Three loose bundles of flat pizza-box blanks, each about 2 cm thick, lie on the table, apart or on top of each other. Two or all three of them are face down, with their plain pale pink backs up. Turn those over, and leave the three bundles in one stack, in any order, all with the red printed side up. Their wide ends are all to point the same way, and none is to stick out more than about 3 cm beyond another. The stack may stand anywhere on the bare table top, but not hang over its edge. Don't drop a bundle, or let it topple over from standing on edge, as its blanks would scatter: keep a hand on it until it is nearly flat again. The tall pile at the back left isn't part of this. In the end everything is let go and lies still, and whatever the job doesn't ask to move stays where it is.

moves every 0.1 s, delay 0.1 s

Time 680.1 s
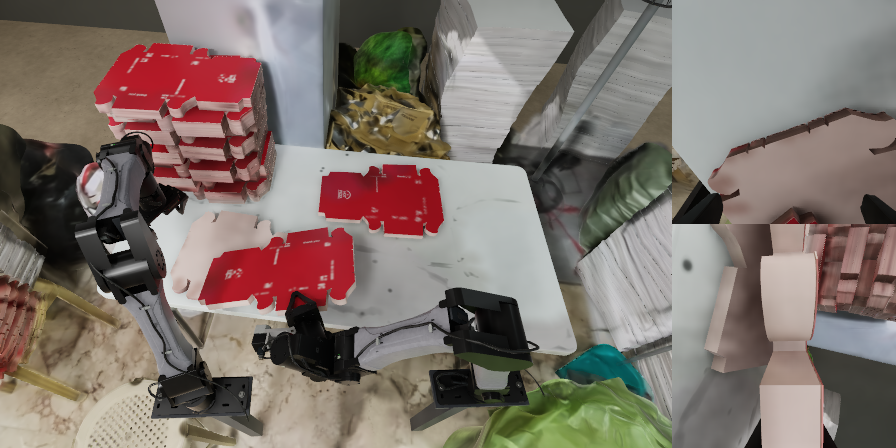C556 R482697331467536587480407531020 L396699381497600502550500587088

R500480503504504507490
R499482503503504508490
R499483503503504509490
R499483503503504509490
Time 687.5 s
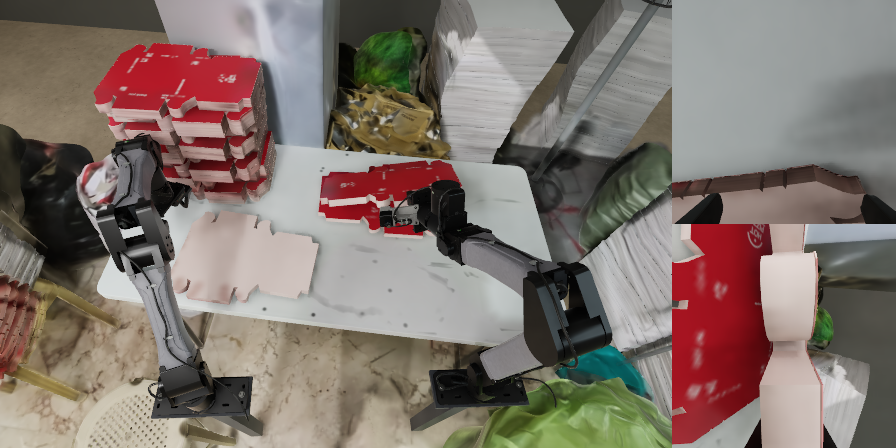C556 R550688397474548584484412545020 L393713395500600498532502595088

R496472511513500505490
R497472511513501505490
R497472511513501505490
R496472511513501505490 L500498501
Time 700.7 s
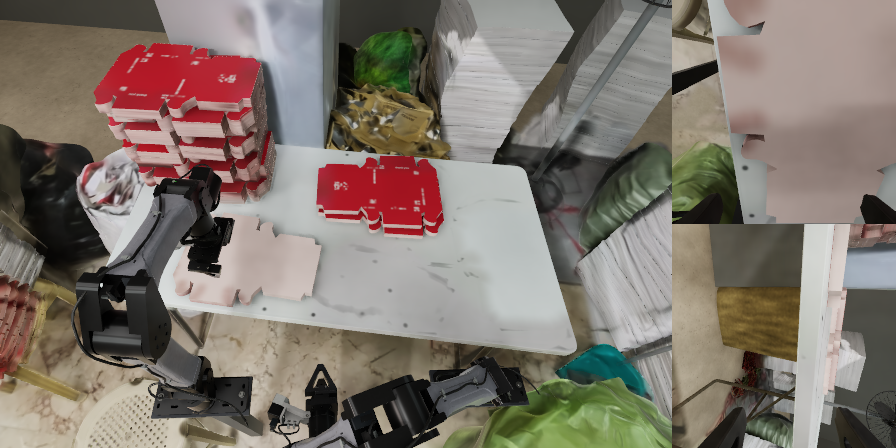C556 R495728298494531595497405531059 L434694355503600503511496599088

R502501501 L472490496495508504500
L477496494493508503500
L480501494492506503505
L482503495492505503505
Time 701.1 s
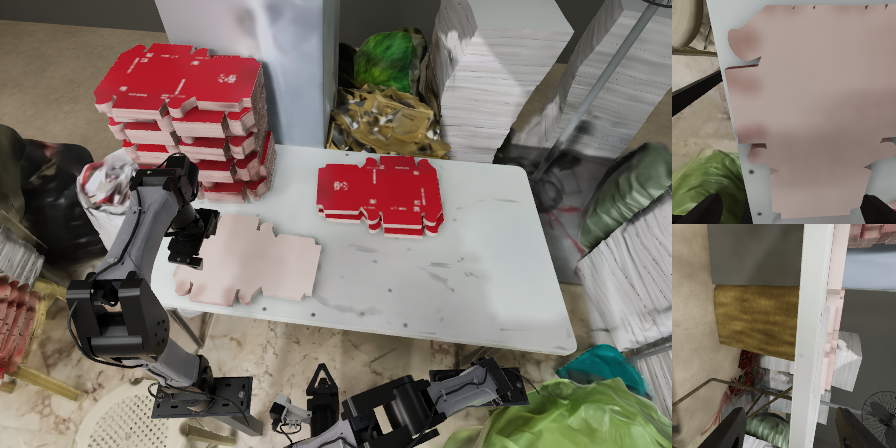C556 R496728298494530595496405530059 L427688356503600505516494599089

L485506496492504503500
L486506496493504503500
L486506497493504503500
L486506498493503503500
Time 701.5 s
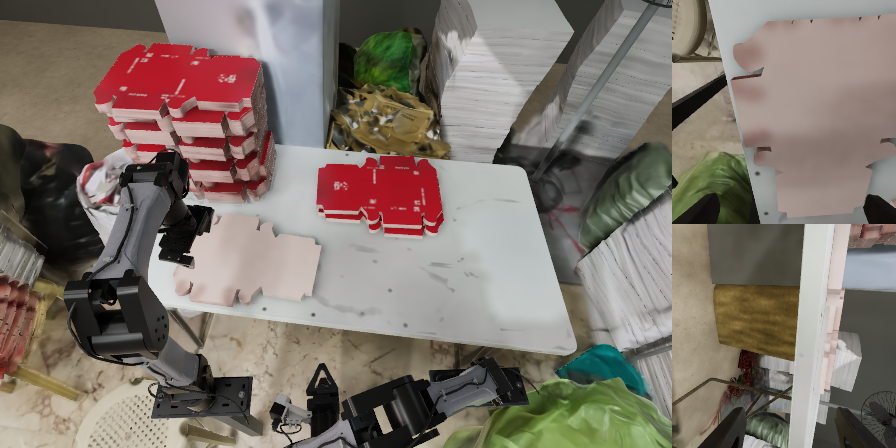C556 R496728298494530595495405530059 L424686356503600505519495598091

L486507498493503503500
L488509498493502503500
L490510497493501503500
L492511498494501502500
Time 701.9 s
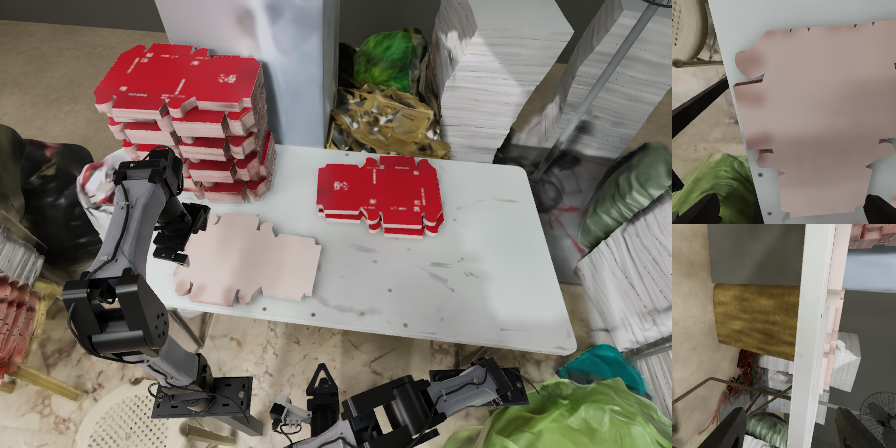C556 R496728298494530595495405530059 L423685356503600504521495598091

L492511498494501502500
L493511498494500502500
L493511498494500502500
L494510498495500502500
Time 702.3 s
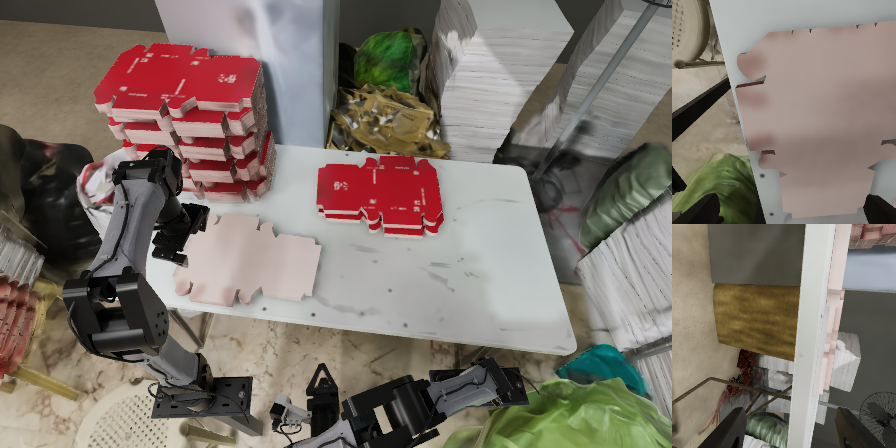C556 R496728298494530595495405530059 L422686356502600502521498598091

L495506498496500502500
L497503498
L499502499
hold
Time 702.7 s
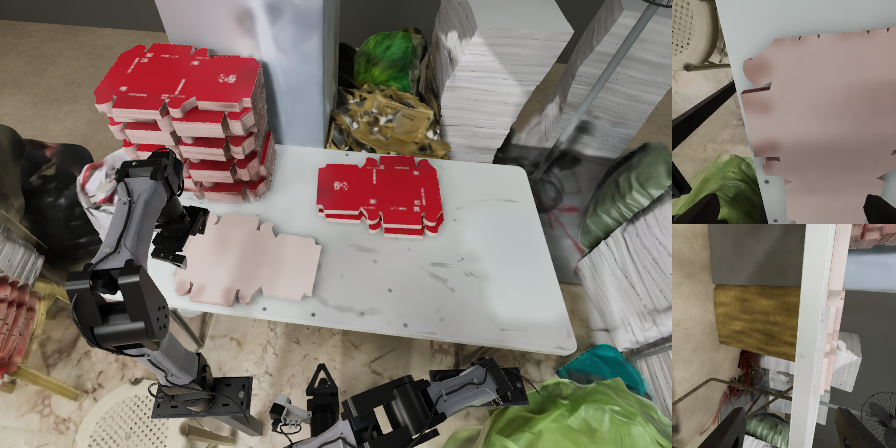C556 R496728298494530595495405530059 L421687355501600499521501598091

hold
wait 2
L497503505
L494506510500501499500
L487513520
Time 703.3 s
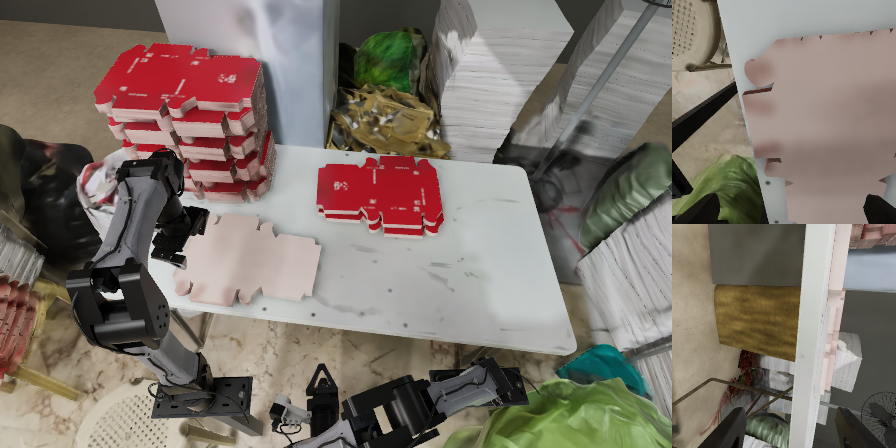C556 R496728298494531595495405530059 L420688356500600497521503598091

L482519528501503498500
L483517529503503498500
L482518534505504498500
L482517539506504498500
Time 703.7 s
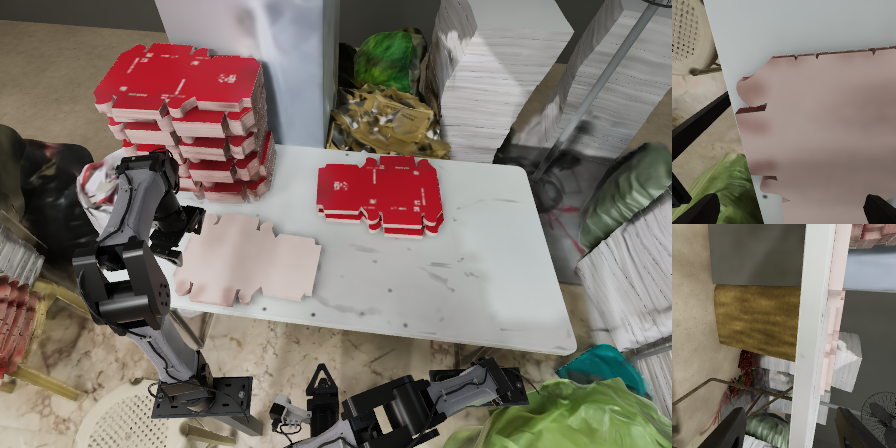C556 R496728298494531595495405530059 L414695361502600492522507597091

L481519542507504498500
L481522543506504497500
L481522542506504496500
L482521542506504496500
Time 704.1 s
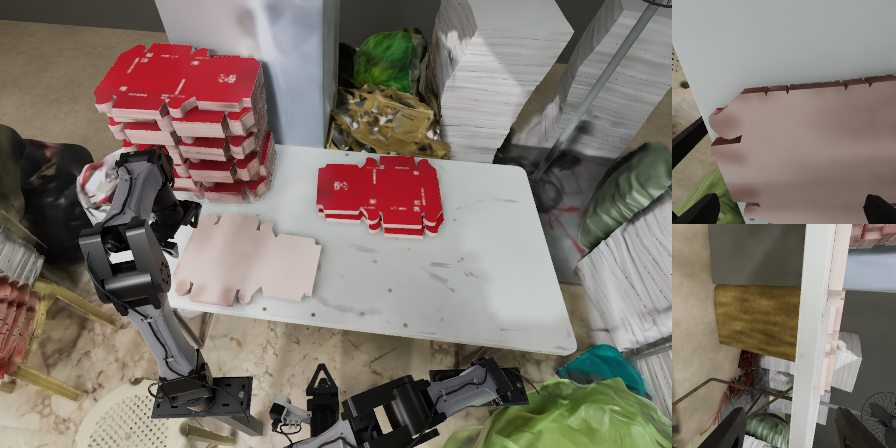C556 R496728298494531595495405530059 L407702371502600492525508597091

L482522542506504496495
L483522541506504496495
L484522540505504495500
L485524537505504494500
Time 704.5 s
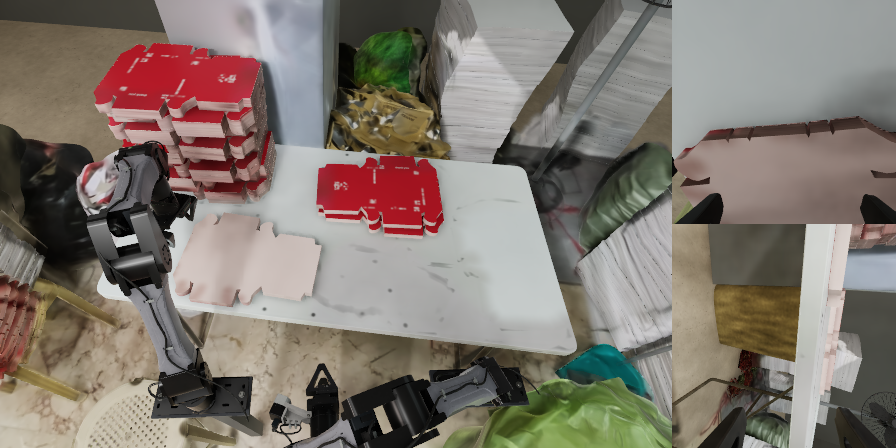C556 R496728298494531595495405530059 L400709383503600493528506596087

L488524531504503494500
L494520521502503494500
L500520513501502493500
L504519508501502492500
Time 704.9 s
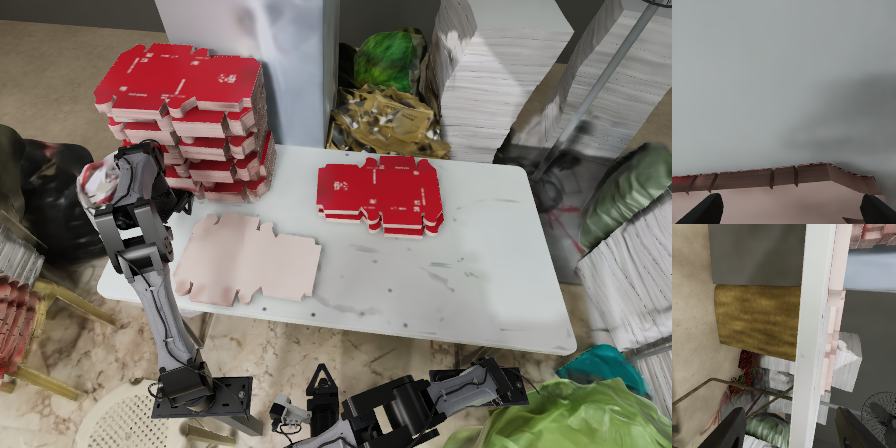C556 R496729298494531595495405530059 L395716391504600494530504595087

L505518505501501492500
L505518505501500492500
L505516506502500493500
L505514507502500494500
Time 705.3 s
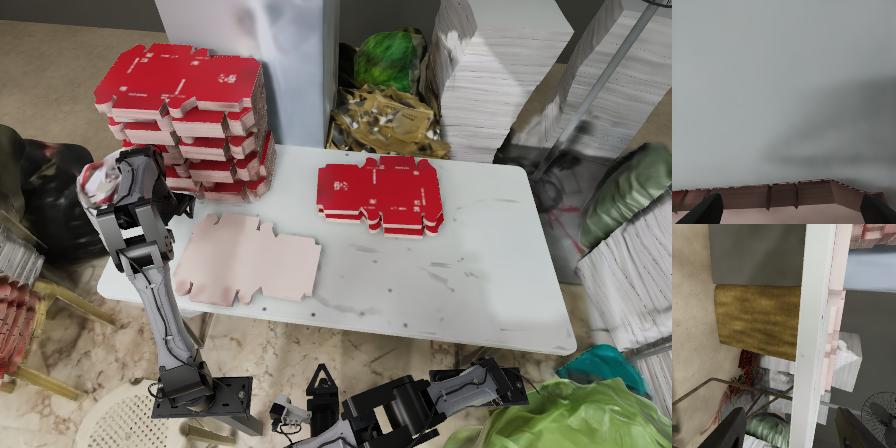C556 R496729298494531595495405530059 L395721390508599491531505595087

L505513508503500494500
L504513508503500494500
L504513508503500494500
L504513509504500495500
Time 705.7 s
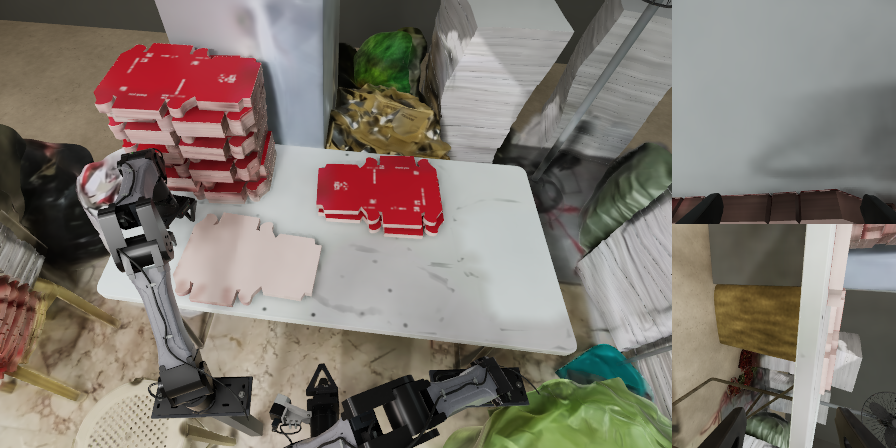C556 R496729298494531595495405530059 L396723390511599490532506595087

L504510509504500495500
L504508510505500496500
L504508509504499496500
L504508508504499496500
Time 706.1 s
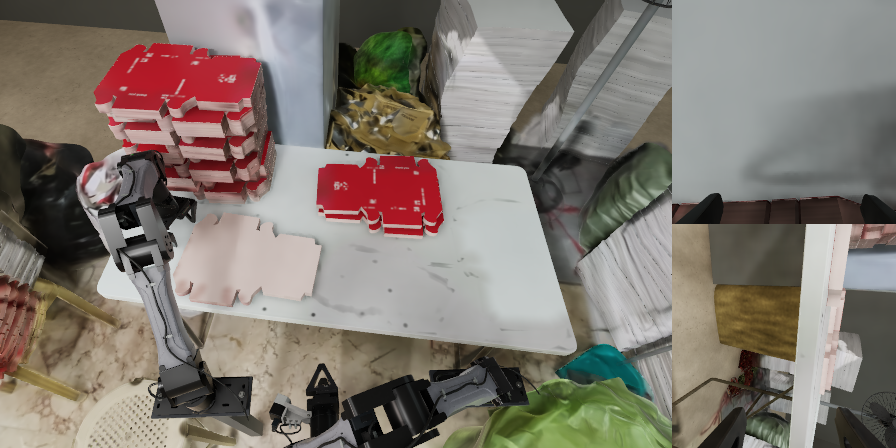C556 R496728298494531595495405530059 L396724390512599490532506595087

L504508508503499496500
L504507508503499496500
L503507506503499497500
L502503505503500498500
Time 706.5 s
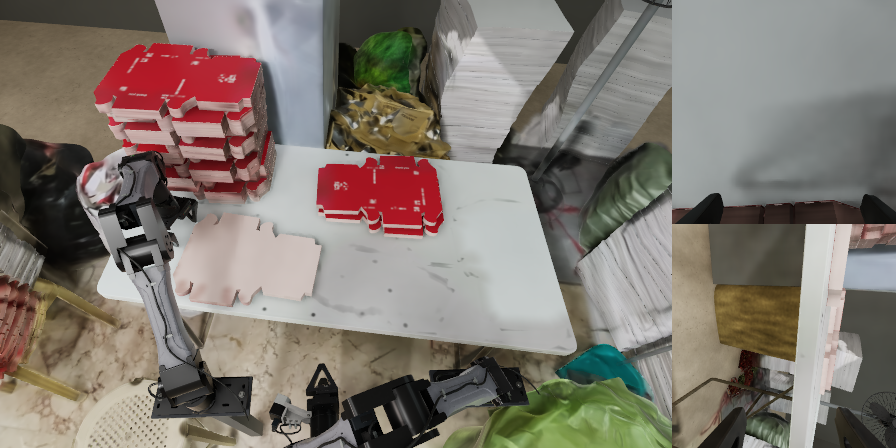C556 R496728298494531595495405530059 L396725391514599491532504595087

L501501503
hold
L501500498
L500499498
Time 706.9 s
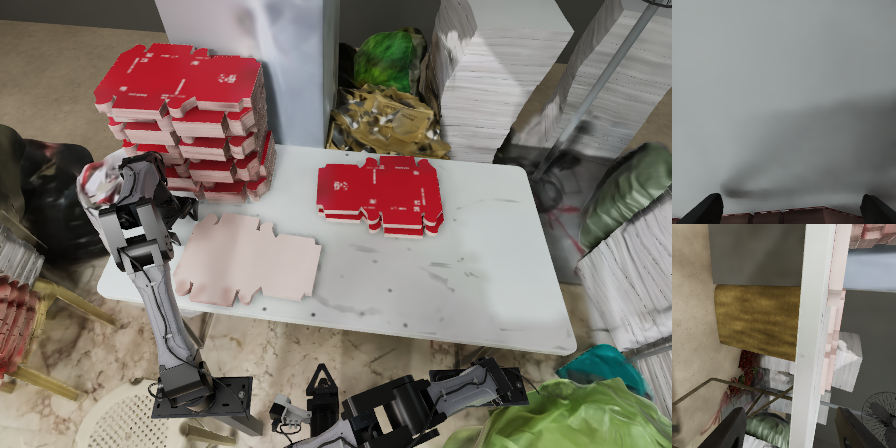C556 R496728298494531595495405530059 L397726392515599494531501595087

L500498498
L500498498
L500498499
L499496500
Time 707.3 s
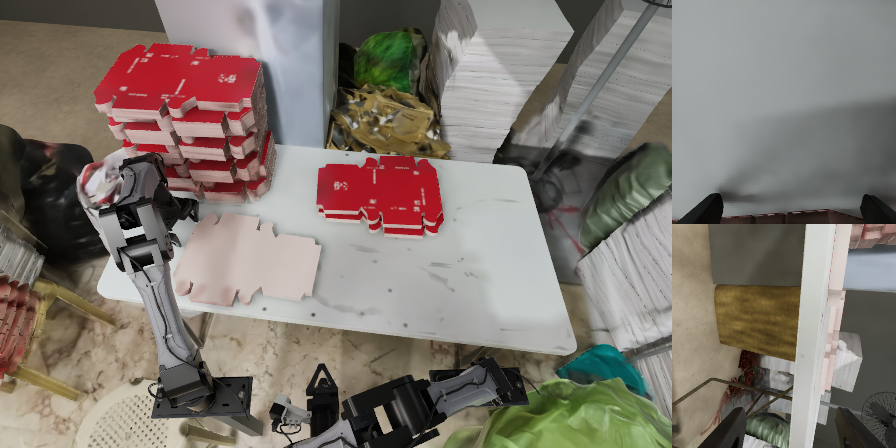C556 R496728298494531595495405530059 L397727392516599493532502595087

L499496500
L499496500
L499497500
L499497500
L499497500
L499497500
L499497500
L500497500
L500497500
L502497499
L505497497499500500500
L511498495499500499500
L516499493498500498500
L519500491498500497500
